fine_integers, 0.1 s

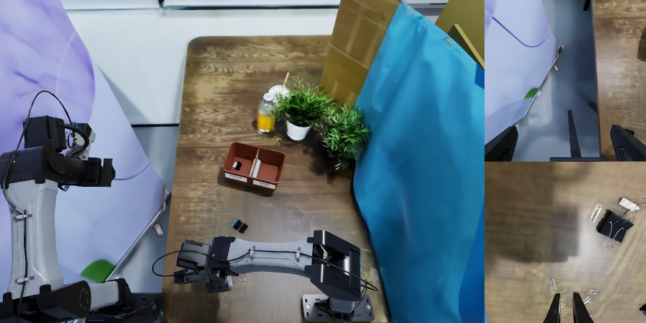R 72 43 71, 2 11 -99, 99 16 4, 14. L 274 352 312, 46 0 -89, 0 -100 0, 92. Camera -111 -20 965, 55 -1 -84, 0 -100 1
7210,4297,7081,-19917,-23565,-1480,1382,27424,35215,31205,-30513,56,-7391,9195

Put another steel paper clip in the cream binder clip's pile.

6340,1647,5146,-18146,-25115,-1472,1311,27440,35205,31233,-30506,67,-7413,9220
